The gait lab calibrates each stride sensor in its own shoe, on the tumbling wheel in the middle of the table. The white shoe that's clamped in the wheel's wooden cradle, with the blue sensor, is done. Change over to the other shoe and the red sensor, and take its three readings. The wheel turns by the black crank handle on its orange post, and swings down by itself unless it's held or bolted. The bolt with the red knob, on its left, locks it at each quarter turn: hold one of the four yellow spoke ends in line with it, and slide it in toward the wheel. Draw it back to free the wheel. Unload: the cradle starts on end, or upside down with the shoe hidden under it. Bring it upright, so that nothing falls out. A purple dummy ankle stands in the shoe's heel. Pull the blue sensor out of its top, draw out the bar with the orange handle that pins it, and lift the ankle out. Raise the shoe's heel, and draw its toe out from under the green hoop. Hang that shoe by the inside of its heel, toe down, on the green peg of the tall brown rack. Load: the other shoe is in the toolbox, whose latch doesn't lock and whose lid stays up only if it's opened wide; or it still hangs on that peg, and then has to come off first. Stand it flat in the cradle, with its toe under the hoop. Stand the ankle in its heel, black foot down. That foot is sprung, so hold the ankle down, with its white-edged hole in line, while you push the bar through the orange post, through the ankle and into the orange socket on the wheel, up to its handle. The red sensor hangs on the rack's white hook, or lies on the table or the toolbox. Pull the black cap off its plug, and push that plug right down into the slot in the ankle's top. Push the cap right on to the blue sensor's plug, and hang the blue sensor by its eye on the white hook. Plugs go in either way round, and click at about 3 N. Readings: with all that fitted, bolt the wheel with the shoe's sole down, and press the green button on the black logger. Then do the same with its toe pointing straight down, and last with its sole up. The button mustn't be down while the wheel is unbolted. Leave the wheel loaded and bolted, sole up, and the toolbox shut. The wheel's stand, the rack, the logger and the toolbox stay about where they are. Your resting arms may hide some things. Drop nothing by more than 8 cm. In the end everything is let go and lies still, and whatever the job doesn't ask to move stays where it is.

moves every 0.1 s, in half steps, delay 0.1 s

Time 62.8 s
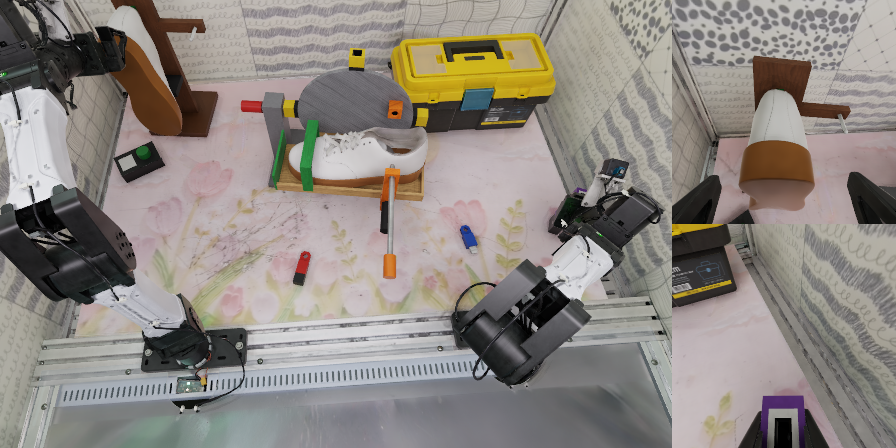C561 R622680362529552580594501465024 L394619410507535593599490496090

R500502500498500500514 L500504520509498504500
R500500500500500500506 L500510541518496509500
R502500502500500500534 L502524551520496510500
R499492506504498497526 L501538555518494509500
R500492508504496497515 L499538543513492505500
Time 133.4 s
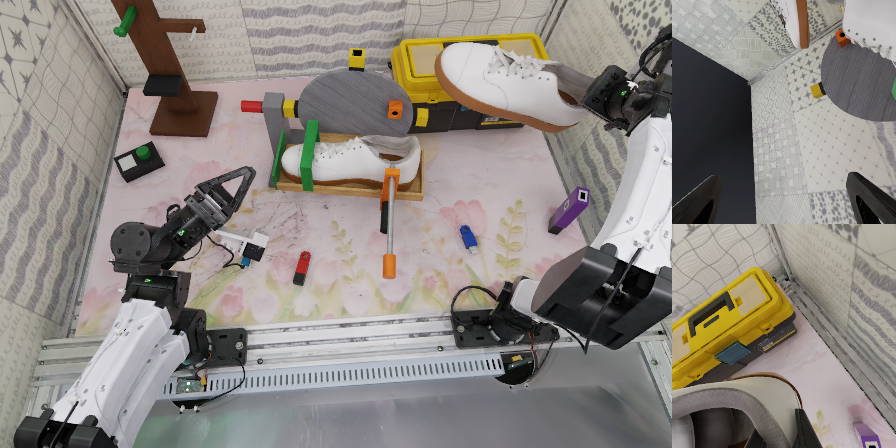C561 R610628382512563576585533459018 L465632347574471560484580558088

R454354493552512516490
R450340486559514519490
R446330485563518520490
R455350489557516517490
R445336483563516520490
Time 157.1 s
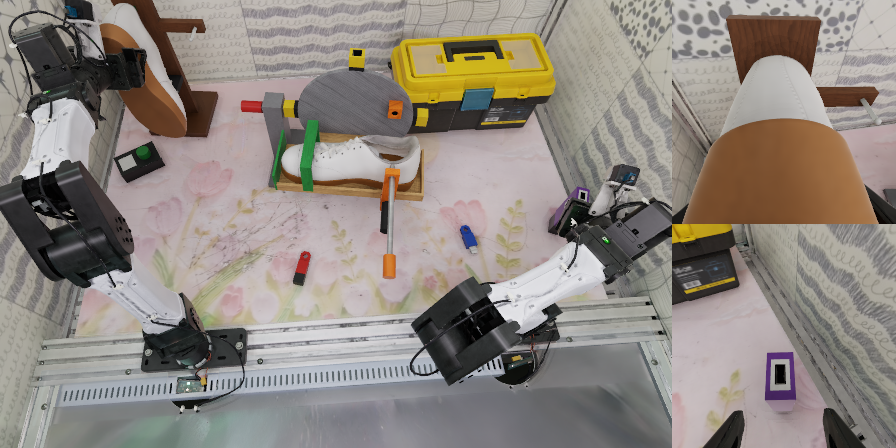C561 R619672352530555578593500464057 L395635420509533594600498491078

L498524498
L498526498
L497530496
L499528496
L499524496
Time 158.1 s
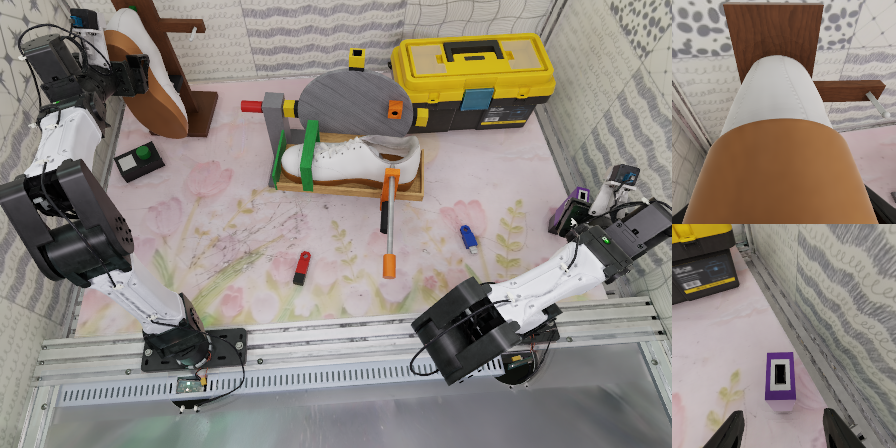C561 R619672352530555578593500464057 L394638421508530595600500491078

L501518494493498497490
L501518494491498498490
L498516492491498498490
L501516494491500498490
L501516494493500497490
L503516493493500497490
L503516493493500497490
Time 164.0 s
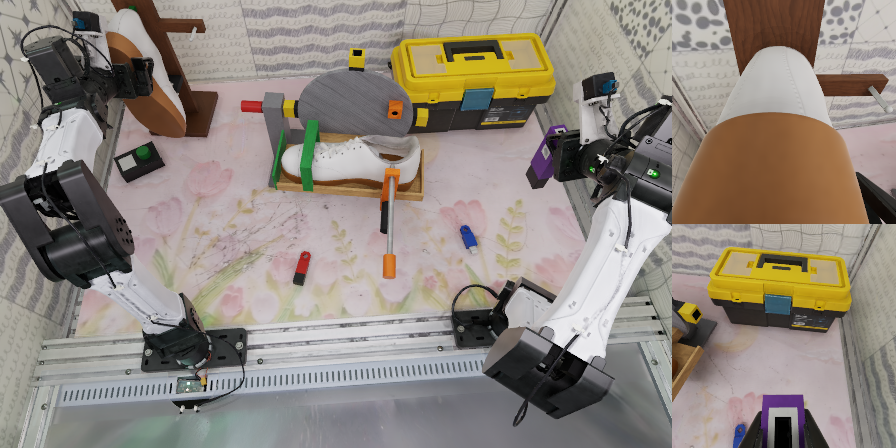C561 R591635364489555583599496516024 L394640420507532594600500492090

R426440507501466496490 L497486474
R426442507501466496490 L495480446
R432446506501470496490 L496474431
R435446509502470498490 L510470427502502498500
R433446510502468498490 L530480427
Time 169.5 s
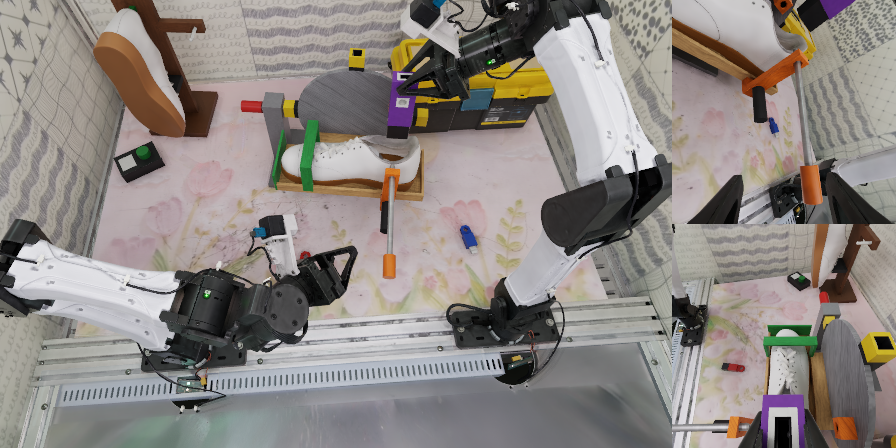C561 R525616375416555507509501600024 L502650319562531572561423482060

R501504504 L520506469497496484500
R501504504 L525510460497498486500
R501504504 L521512465498500488500
R501502504 L512510479500496490500
R501502504 L512510498501494494500
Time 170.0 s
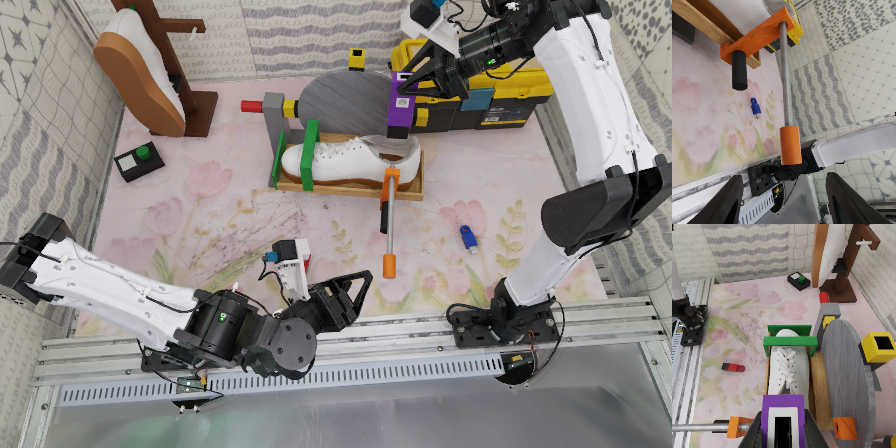C561 R525616375416555507509501600024 L508652309569527567550415482060

R501502504 L514510507502494498500
R501502504 L515510513502494500500
R498502502 L513514516502496502500
R498502502 L513516514505498505500
L515518511506500507500
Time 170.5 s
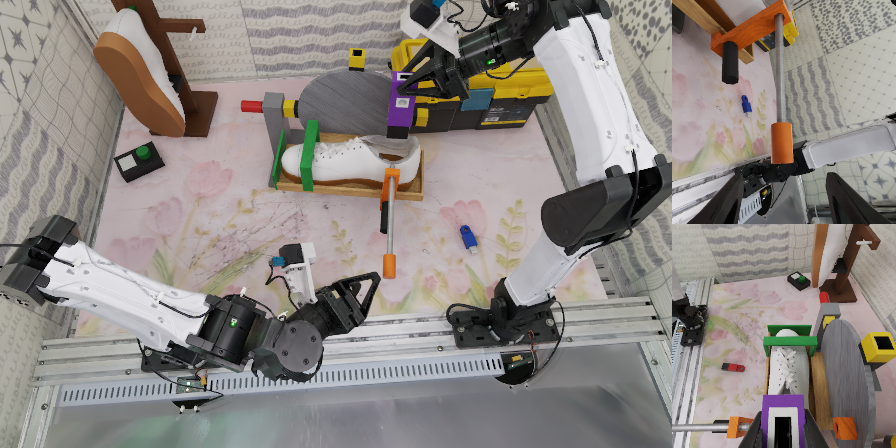C561 R524616375416555507509501600024 L512652309570524567545412485060

L516518509504500507500
L512516508504500507500
L506514507504500509500
L501512506504500509500
L499514506504500509500
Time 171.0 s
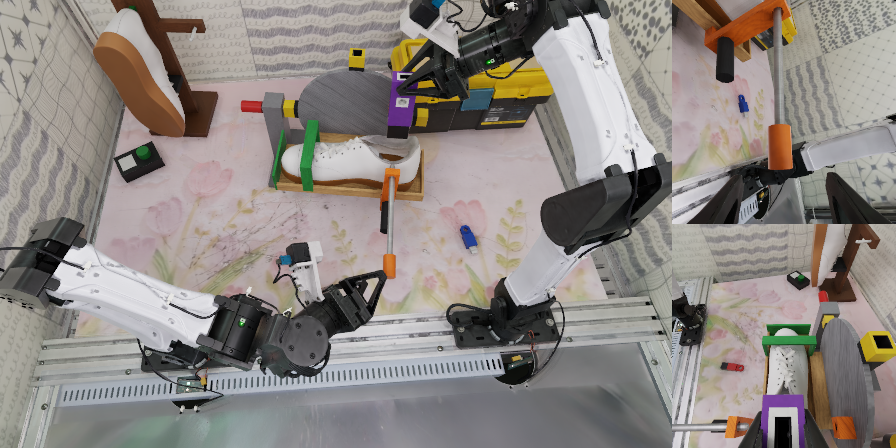C561 R525616376417555507509501600024 L514653309571523567543411485060

L499514504504498509500
L499514504506498509500
L499514504504498509500
L497510505504498507500
L495506505503498505500
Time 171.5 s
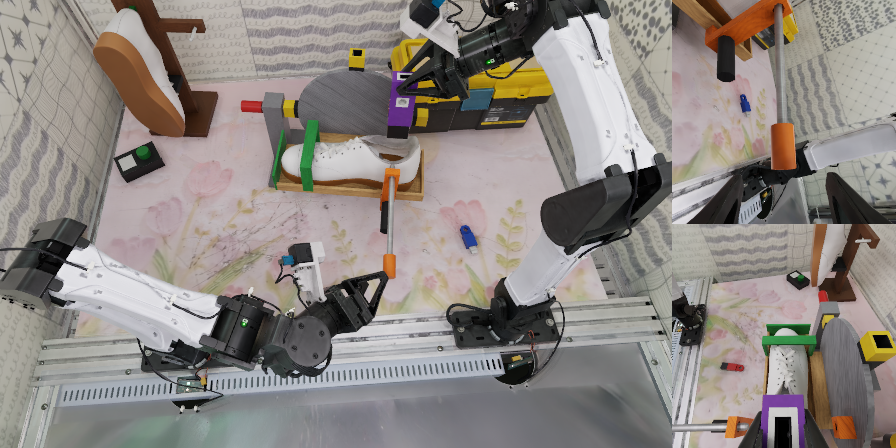C561 R525616376417555507510502600024 L514654309571524567545412484060

L496506503
L496504503
L496504503
L496502503
hold
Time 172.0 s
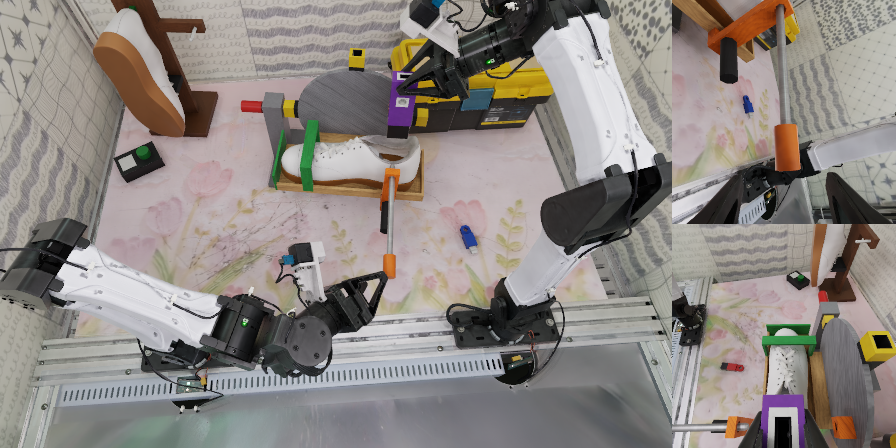C561 R525616376417555507510501600024 L514655310570524567547413483060

hold
hold
R501520496500502502490 L514500509498498498495
R504538491501502504490 L528502519496496499495
R504562489 L538502525495496497500
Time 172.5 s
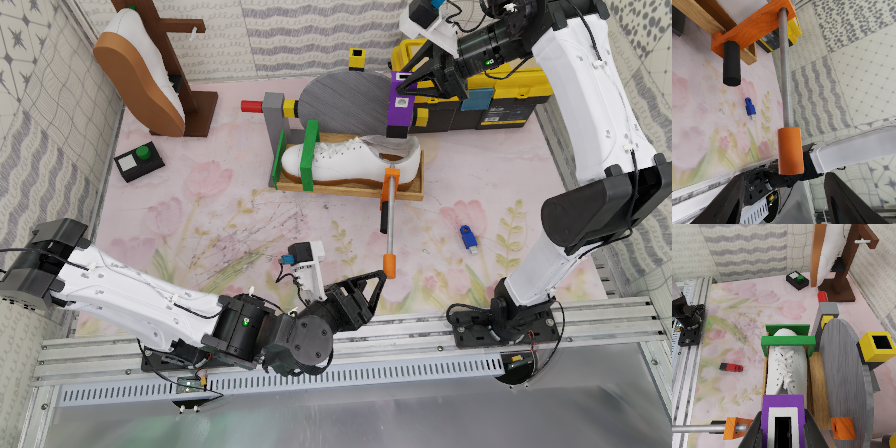C561 R524618376417555507510502599024 L514656311568525569549414483056

R502562491505502505490 L545490521494502491500
R502560498507500507490 L548478517493506485500
R500554502509500506490 L548478513493508485500
R501538504509500506490 L544482503496510489500
R498528502509500506490 L534486497496510493500
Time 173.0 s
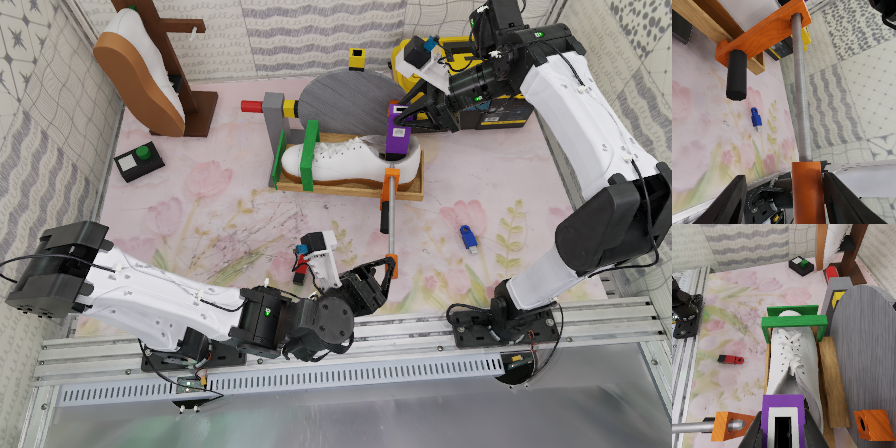C561 R525632374417555506511505599024 L518658317564527572551415486055

R500520500509500506490 L527476490496510489500
R499518496507500505490 L522474489496508489500
R501514494505500505490 L520474490496506489500
R499512494 L521474492498506488500
R498512492 L521472492498506488500
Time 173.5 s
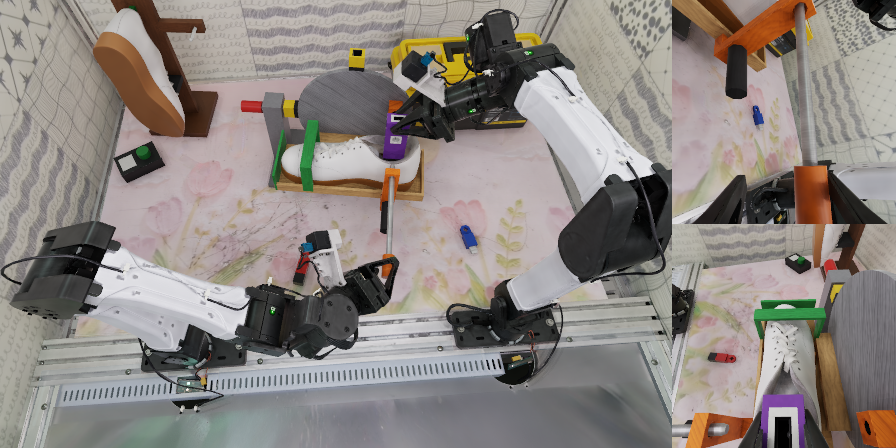C561 R524639375416554508511502599024 L520660318565528570551415486055

R498512492 L517476492498506490500
R498514490 L511484494498504492500
R498514488 L505494497
R500508488
R500502488
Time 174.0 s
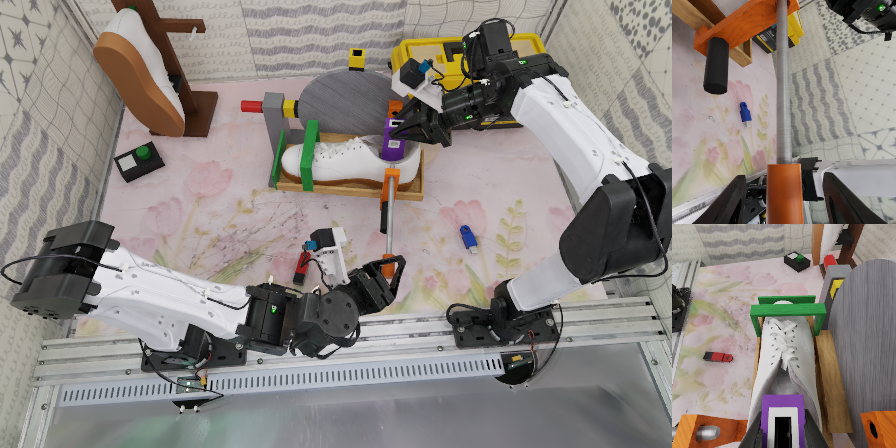C561 R524642376416554509511501599024 L522657317568525569547413486055

R500502490
R500502490
R500502488
R500502488
R500502490
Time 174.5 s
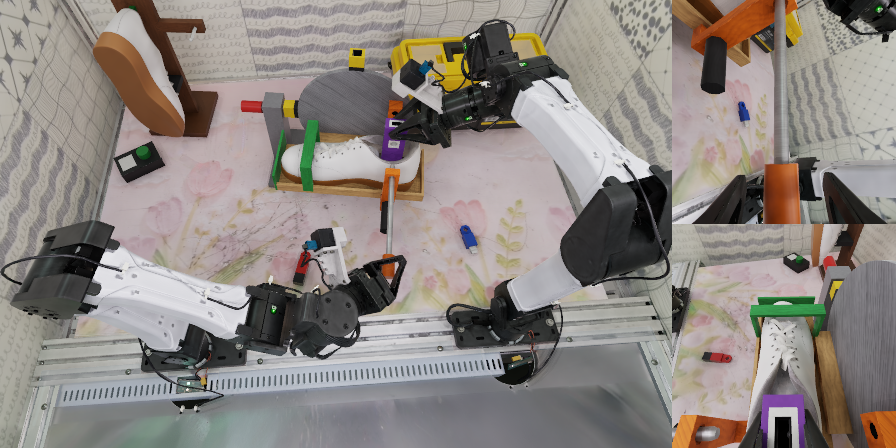C561 R524642376416553510511500599024 L522656317569525568546412486055

R500500492
R500500492
R500502492
R498502492
R499502494
R499502496
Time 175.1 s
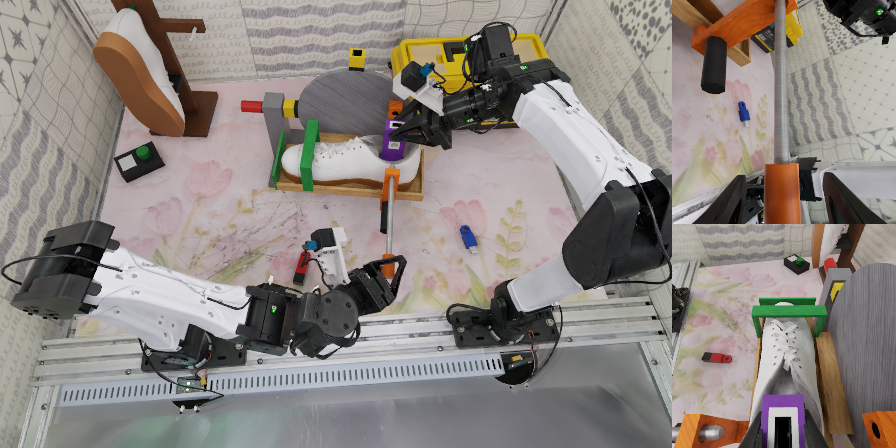C561 R524642375416553510511499599024 L522656317569525568546413486055

hold
hold
hold
hold
hold
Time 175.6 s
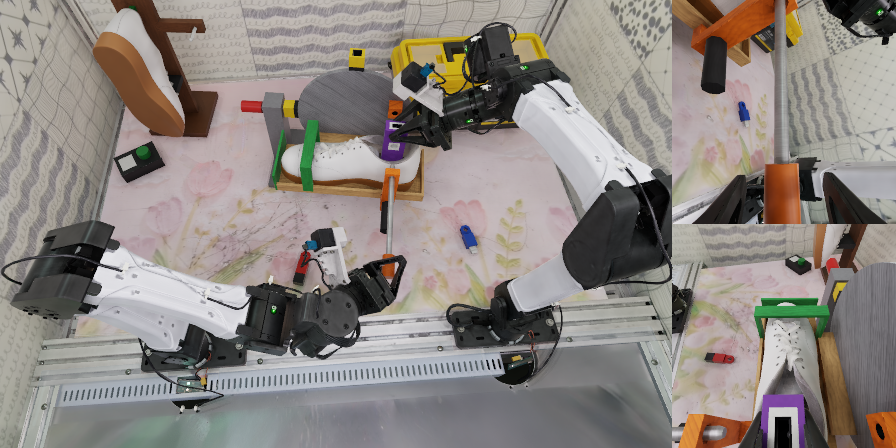C561 R524642374415552509511500599024 L522656317569525568546413486055

hold
hold
R500506502 L500500500500500502460
R500510500 L500500500500500500460
R498514500498498500490 L500500500500500500465
R498518500 L500500500500500500479
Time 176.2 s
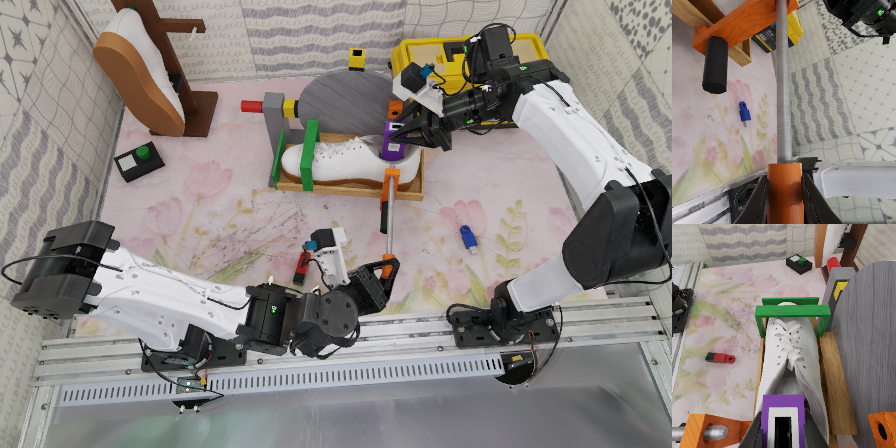C561 R524643374415553509511501599024 L522657317569525568547413485022

R498516500 L498490502492500502480
R498514500 L496480503484500503480
R498512500 L497472507480502502490
R498510500 L496468511478502500490
R498510498 L497476515482502500490
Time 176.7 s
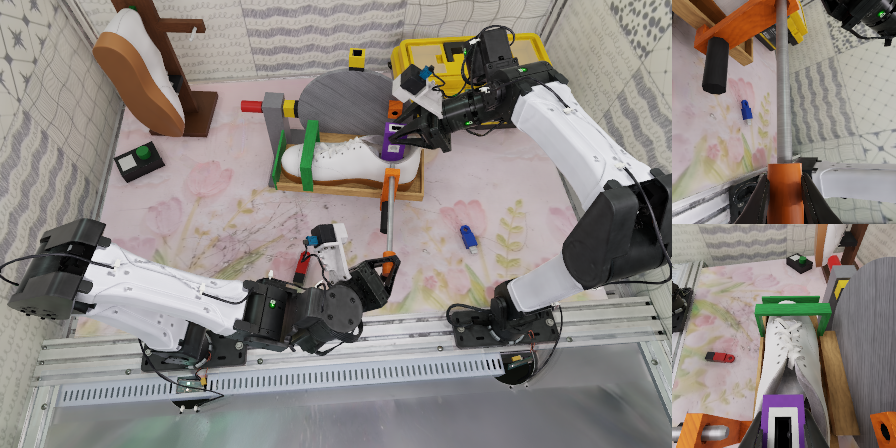C561 R524644374415553508510501599024 L522655318568530567548413489021

R498510500 L499482516487502498490
R498510500 L500488518491502498490
R500506500 L500490518493500497490
R500506500 L500490518493500497490
R500504500 L500490518493500497490
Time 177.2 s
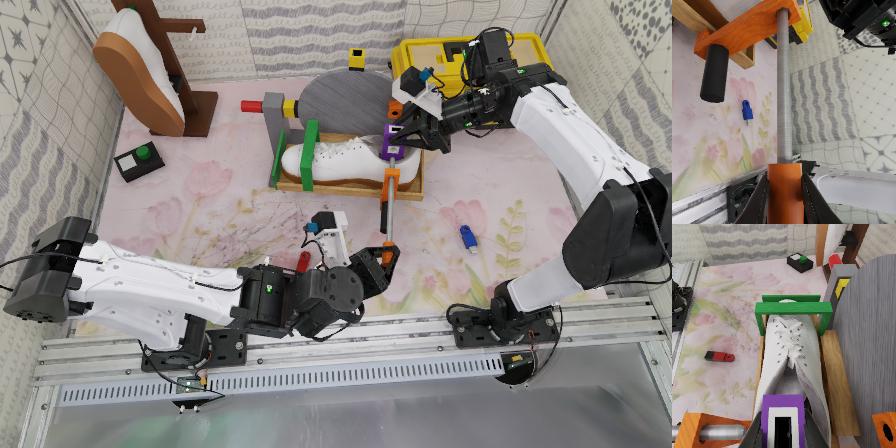C561 R524644374415552508510501599024 L522653321568533565549413493021

R500504500 L500492518493500497490
L500492512495500497490
L499492506
L499492504
L498494502495500497490
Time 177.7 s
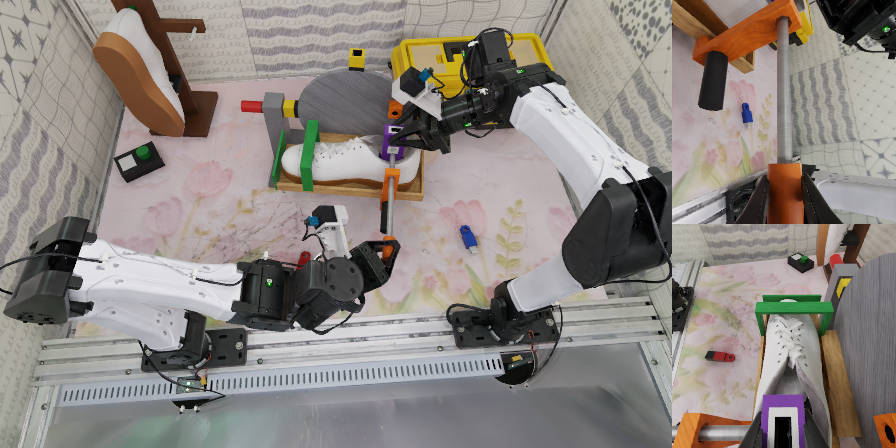C561 R524645374415552508510501600024 L523653323568533565549413493021

L498494502495500497490
L498494502495500497490
L498494502
L500494502
L500496500
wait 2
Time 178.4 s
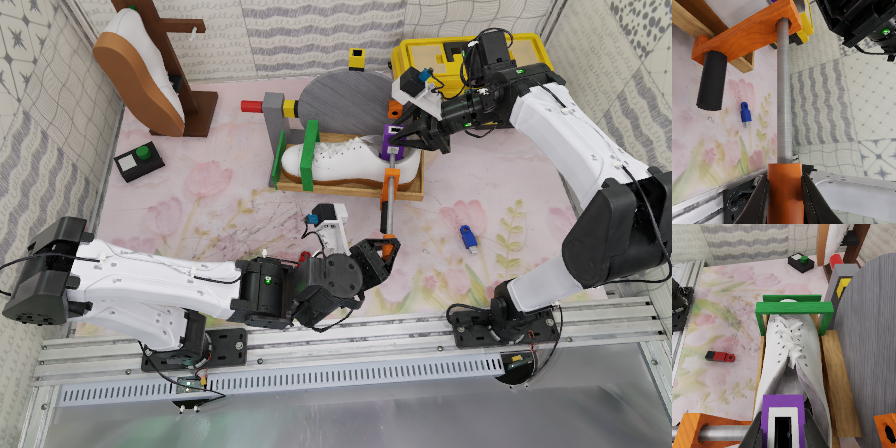C561 R524645374415552508510501600024 L523653324569534564548412495021

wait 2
L499498506
L500498512
L501498514
L502500518
L502500520
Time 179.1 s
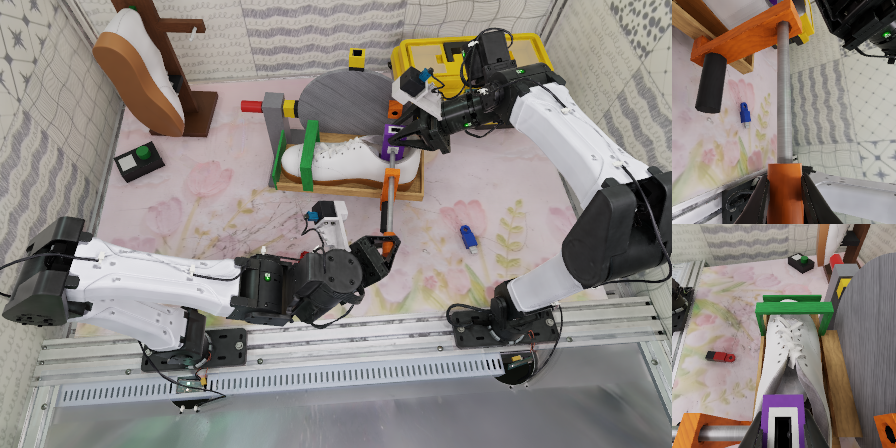C561 R524645374415552508510501600024 L523652325569534564548412496021

L502500518
L502500518
L502502520
L502502520
L502502522
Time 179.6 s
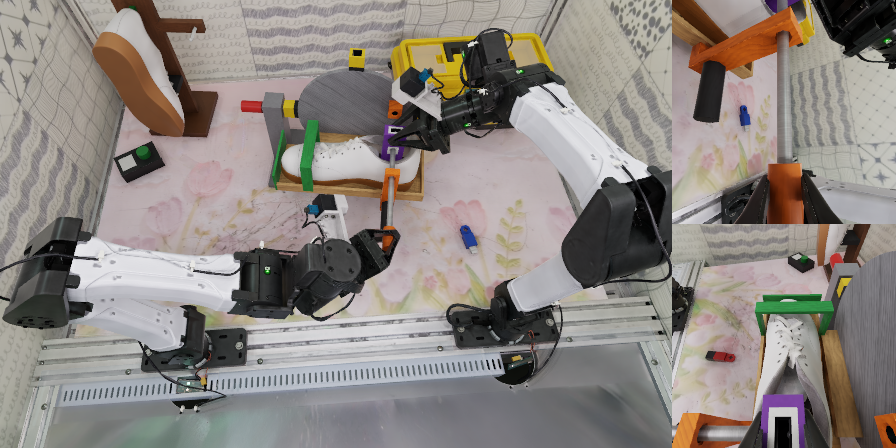C561 R524645374415552507510501600024 L523652328569535563548412496021

L503502524
L504502522
L505502524
L505504525
L505504524
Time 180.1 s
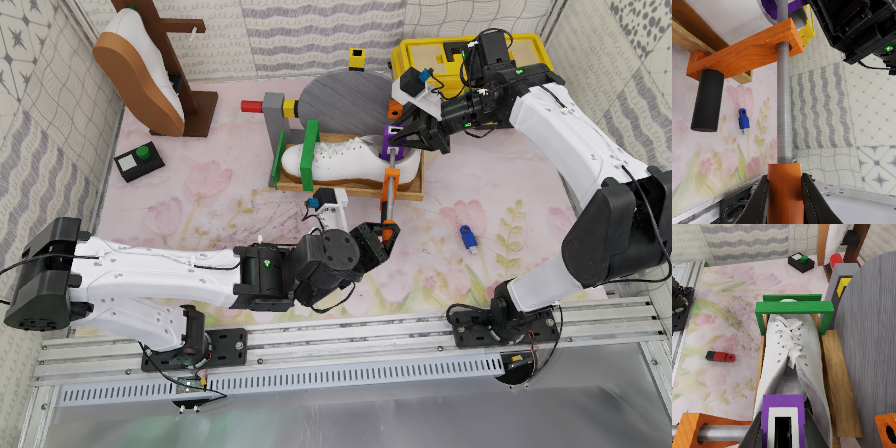C561 R524645374415552507510501600024 L523652330570535563547412496021

L505504524
L505504525
L505504525
L505504525
L503504524
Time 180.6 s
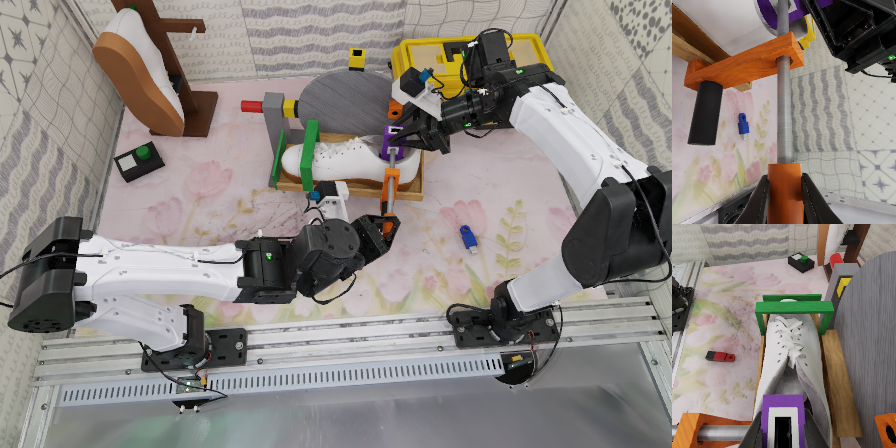C561 R524645374415552507510501600024 L523652334570535563547412496021

L505502524
L505504524
L506504527
L505502525
L503502526
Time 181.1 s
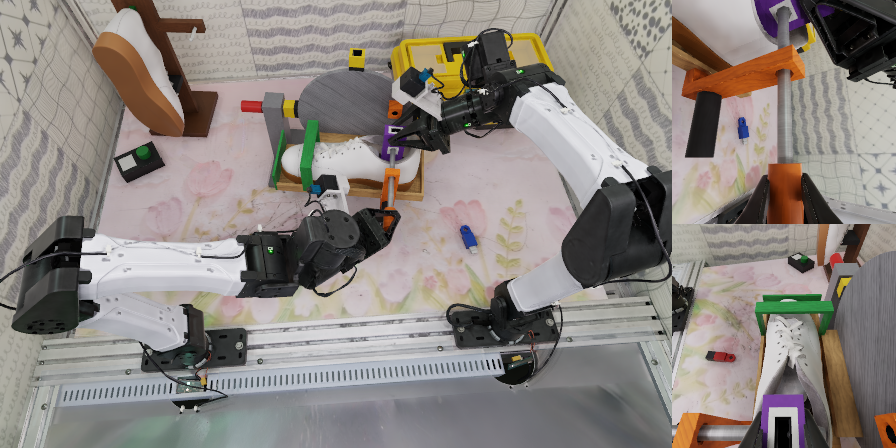C561 R524645374415552507510501600024 L523652337570535563547412497021

L503502526
L505502524
L505504525
L504504528
L503504526
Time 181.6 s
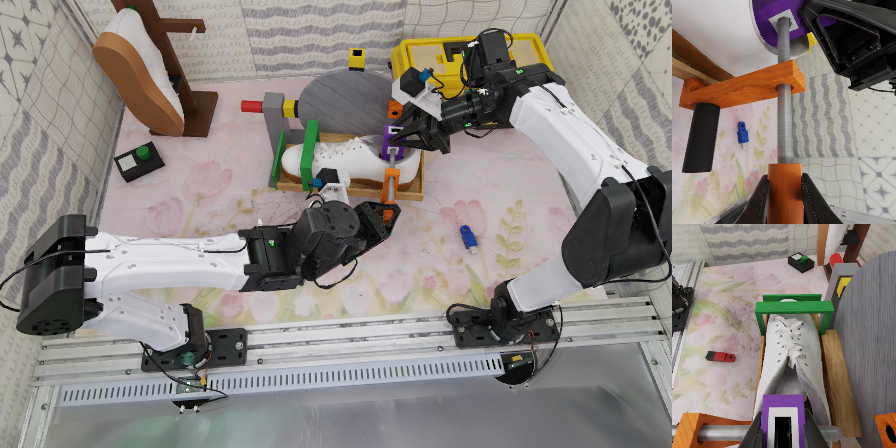C561 R524645374415552507510502600024 L524652340570535563547412497021

L503504526
L503504526
L503502526
L504504528
L504504528
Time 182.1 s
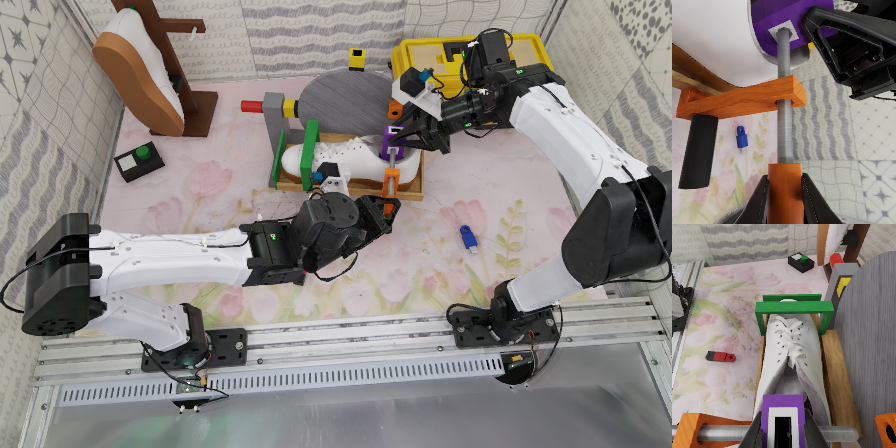C561 R524645374415552507510502600024 L524652343570535563547412497021

L504502528
L504502528
L504504528
L503504526
L504502528
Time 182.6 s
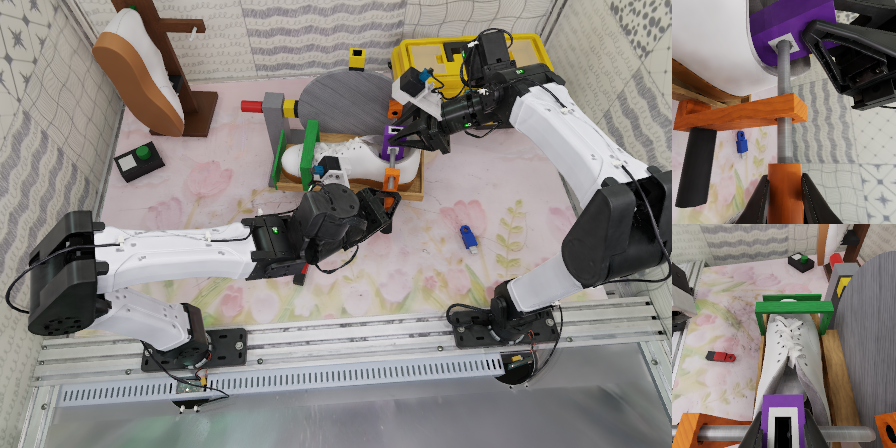C561 R524645374415552507510502600024 L524652346570535563547412497021

L504502528
L504502528
L504504528
L504502528
L504502528
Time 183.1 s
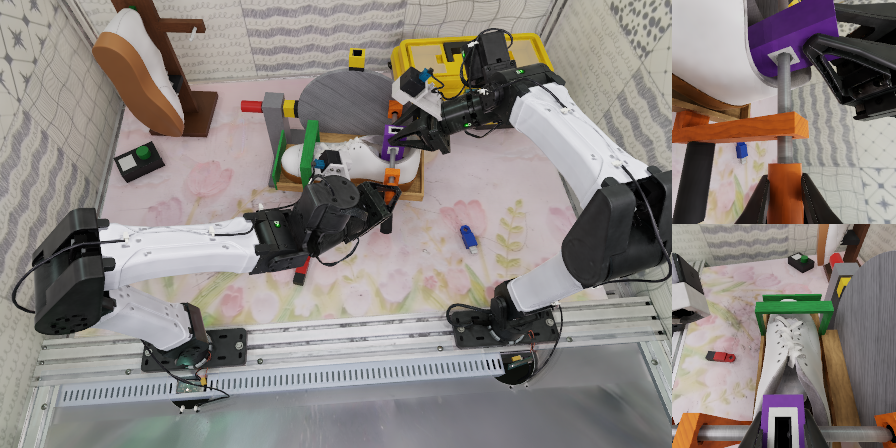C561 R524645374415552507510502600024 L525652349570535562547412497021

L504502530
L504502530
L504502530
L504502528
L504502530
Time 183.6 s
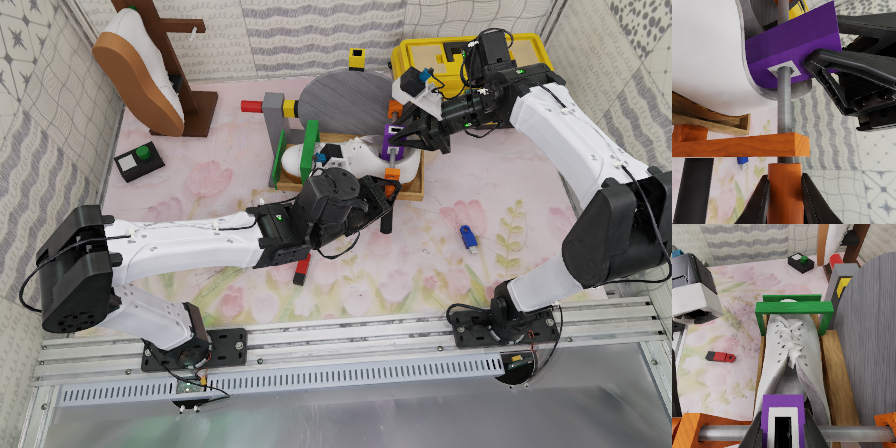C561 R524645374415552508510501600024 L525652352570535563548412496021

L504502528
L503502524
L500500500500500500490
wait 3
R500500500500500500514 L500500502500500500514
R500500500500500500506 L500500502500500500509
R500502500500500500534 L500500502500500500536
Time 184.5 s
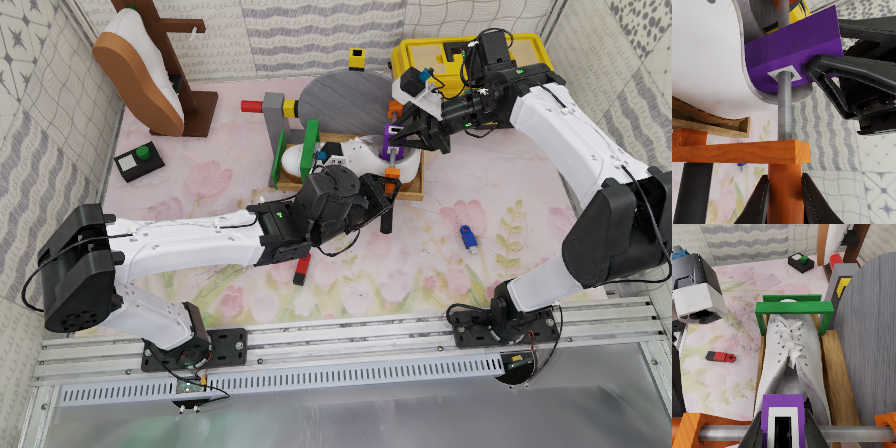C561 R524645374415552507510502600029 L525653353569536562548412497027

R500500502502500500526 L504494501504500497527
R501500504502500500515 L504492501504502497515
L504492501
L504490499
L504492501
R519488502 L482482481
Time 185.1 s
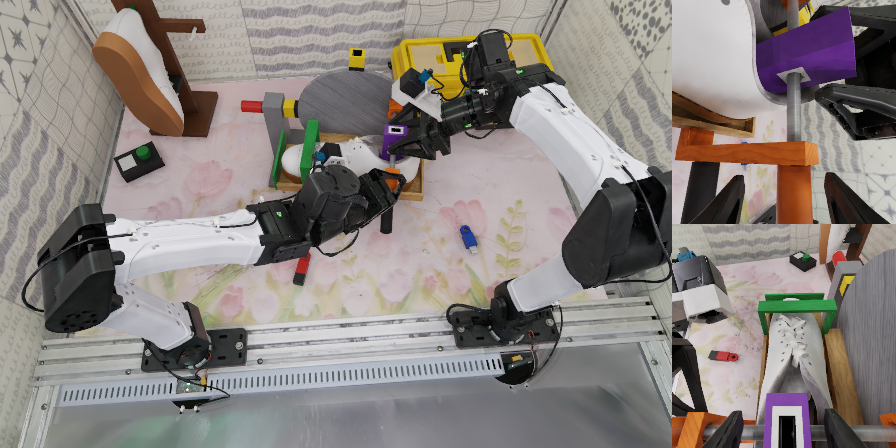C561 R524645373415553507509503600058 L524653353569537562549413498058

R539476500 L462472463
R546470497 L447472452
R560466492 L437488439497504515500
R566468483 L432514438490504531500
R550480484494496501500 L446536454488504533500
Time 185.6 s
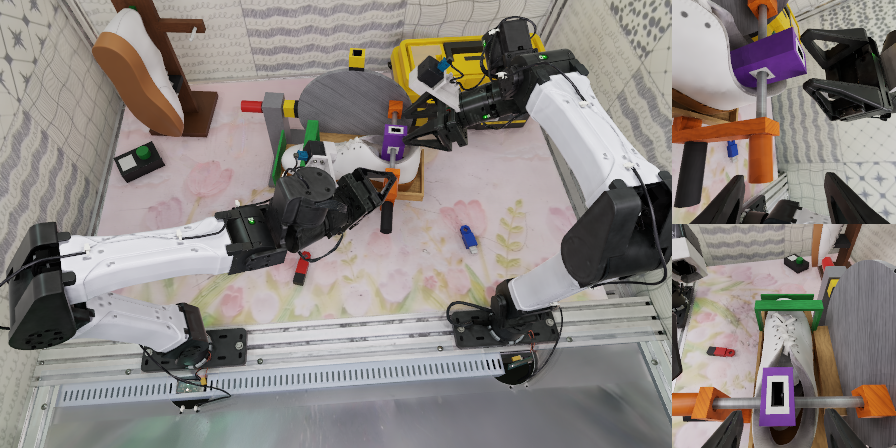C561 R531639375416553510511499599058 L518644346572532562544410494058

R525496483492494502500 L445546458484506542500
R504510481490494502500 L442548457481510549500
R500508488492496502500 L437550452480514553500
R501506494495496503500 L432554445479518555500
R501506496495498503500 L432570445475522558500
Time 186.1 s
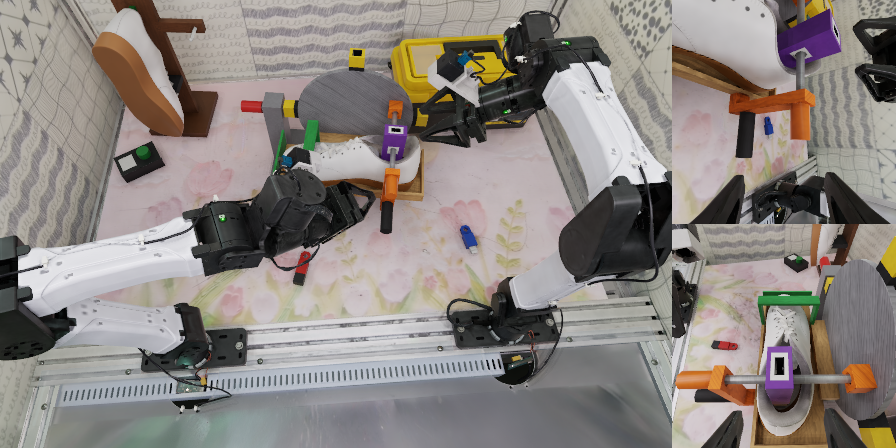C561 R536636373416553509510499599058 L509647339566551556562421499058

R500506498 L430578447474524560500
R493482477499498506500 L436576454474522554500
R489460457500496512500 L441570461475520550500
R485442438503494516500 L448568466477518546500
R486446444503496514500 L460552473482514534500
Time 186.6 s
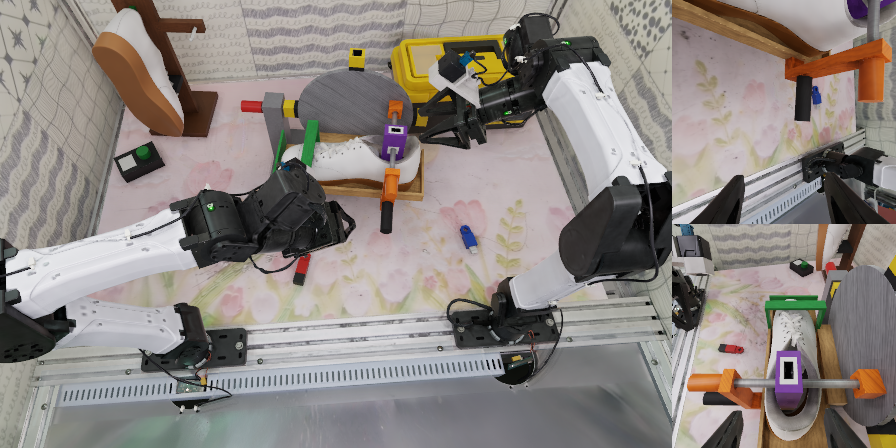C561 R536634371414550507508501600058 L500657332554574540581441499058

R476444442501494516500 L460548475484514532500
R468444443498492519500 L461546477484514532500
R461440441498492521500 L457550478481516535500
R472450453497494517500 L463540479484514530500
R468450453497494517500 L463540479484514530500
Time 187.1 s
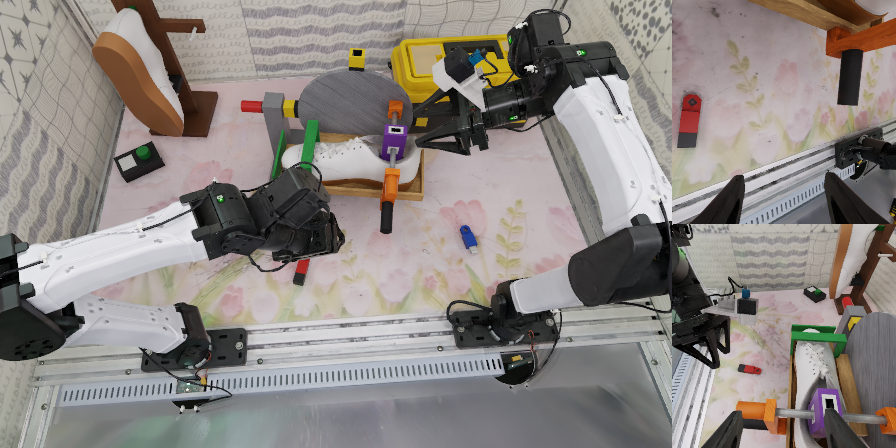C561 R531623360409540503503499600058 L495664330544585529589455497058

R462452455496494519500 L463542479482514530500
R453446448496492521500 L457548480480516533500
R465456460498494519500 L461540481483512528500
R452470475497498515500 L457544478478516533500
R434490487496500511500 L453554479473520540500
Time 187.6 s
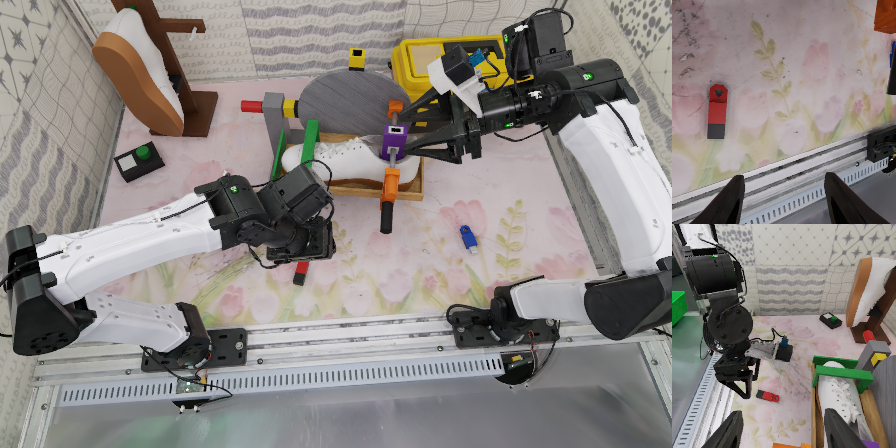C561 R524615350405531496496500600058 L491670329535592521594466494058

R446500497497502507500 L445564481469522547500
R472494514503510504500 L441568479467526548500
R493488526507516503500 L438562478466526546500
R498492521506514501500 L443552479468524543500
R501498516506512499500 L453536479473520536500
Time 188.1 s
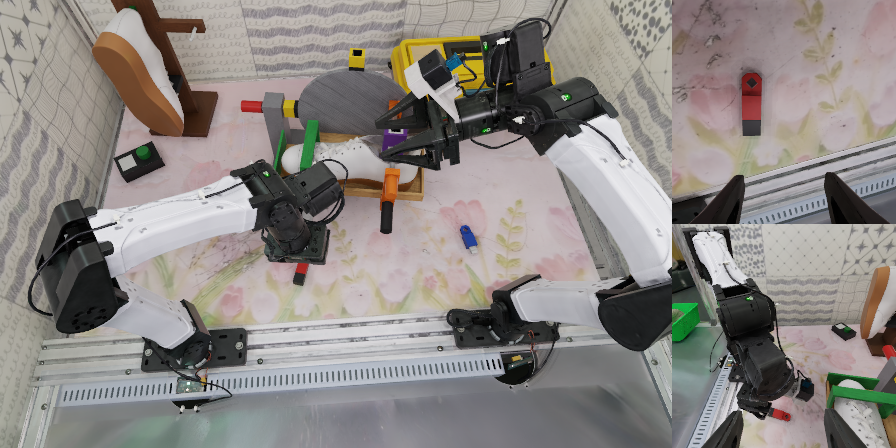C561 R515614346404526491492503600058 L484682330512599502598488486058

R501500514506510499500 L461530477479516527500
R502502510504508499500 L467526478484510520500
R502502508 L469526478487506515500
R501502504 L469530476487504515500
L469532476487502517500
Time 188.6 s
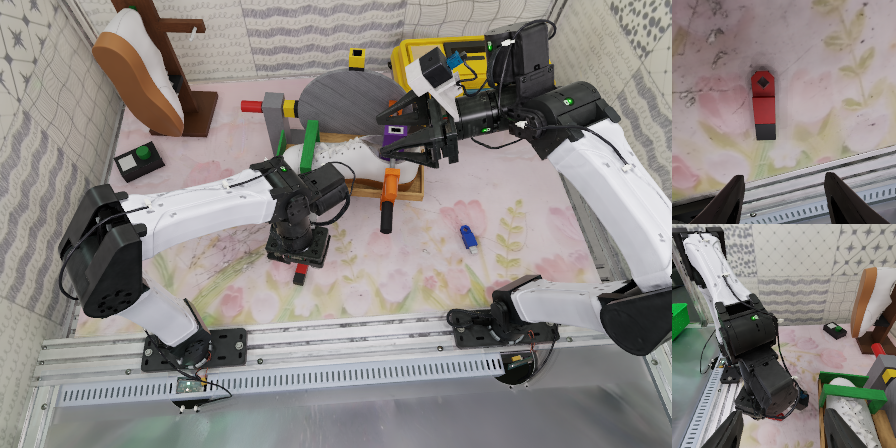C561 R516613348404526496496501600058 L482687330504600496598495479058

L469532476487502517500
L471532477487502515500
L471532477489502515500
L471526479489500515500
L473520479489500515500
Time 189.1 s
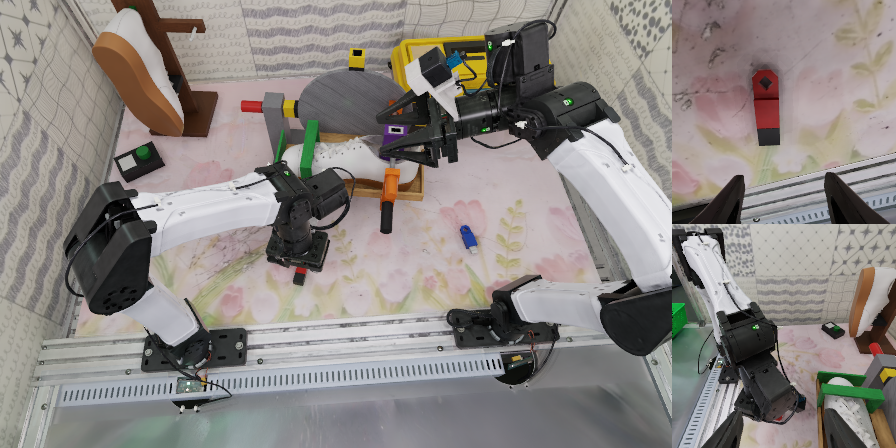C561 R516614348404526497497501600058 L481691329502600494597497478058

L473516479490500512500
L471514477490500512500
L471512477490500512500
L471512477488500513500
L474508481490500512500
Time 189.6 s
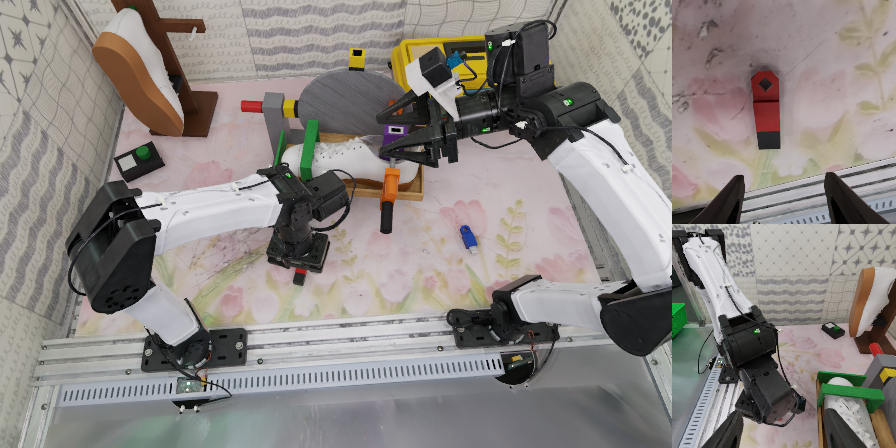C561 R516614348404526497497501600058 L481692329502600494597497478058

L478506484492500510500
L485504487493500507500
L490502492497500505500
L495500497
L500500498
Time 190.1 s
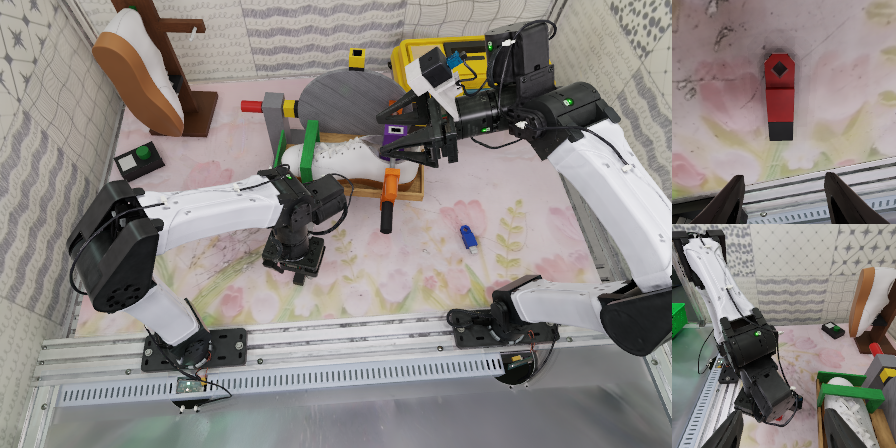C561 R516614348404526497497501600058 L478693327497599490598501478058

hold
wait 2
L500522502
L500542502
L501542504
L510538508505498495500
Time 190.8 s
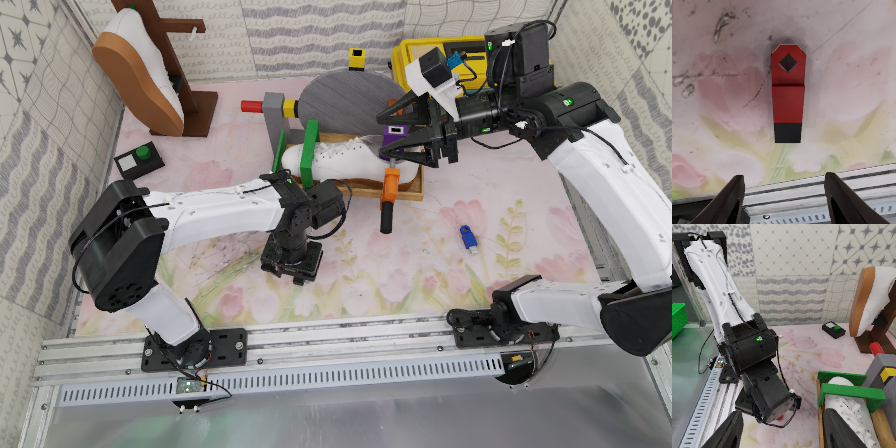C561 R516614348404527496497502600058 L477695326495599489597502478058

L515532513509498492500
L515530513507498493500
L515524513507500494500
L515520513505500493500
L513518512505500493500
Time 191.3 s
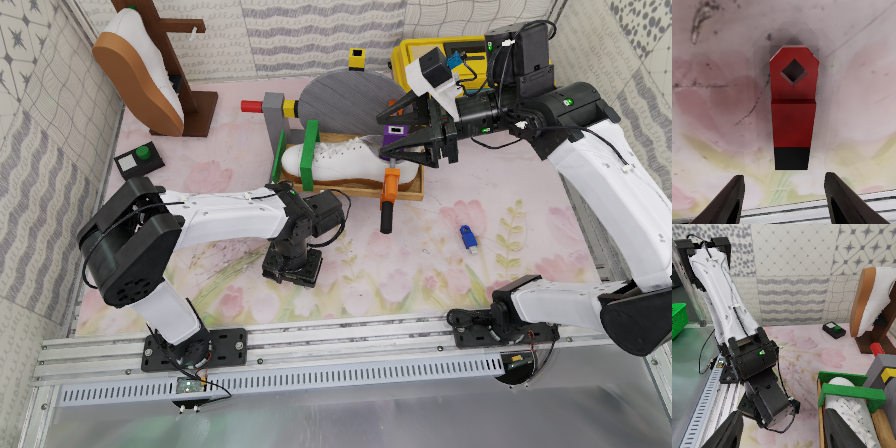C561 R516614348404526496496502600058 L476702325495599488597503478058

L510518510505500495500
L510520510505498495500
L510520510505498495500
L510516510505500495500
L510508510
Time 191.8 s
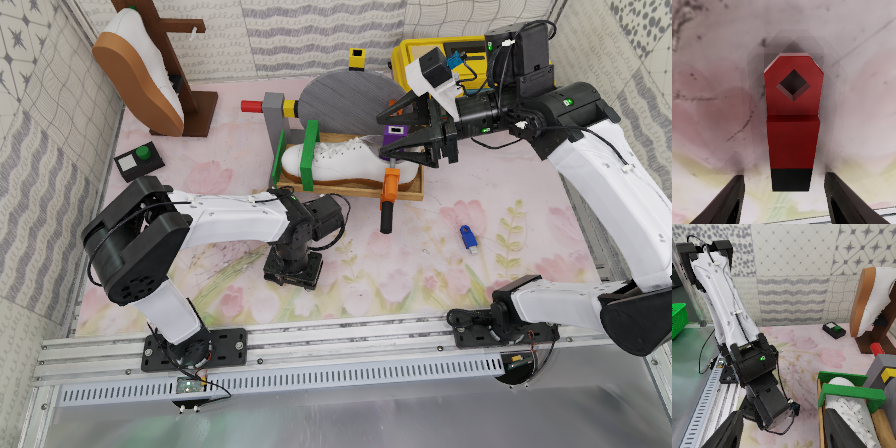C561 R516614348404526496496502600058 L476706325496599489598502478058

L511504512
L510502510
L508502509
L508502509
L506502507
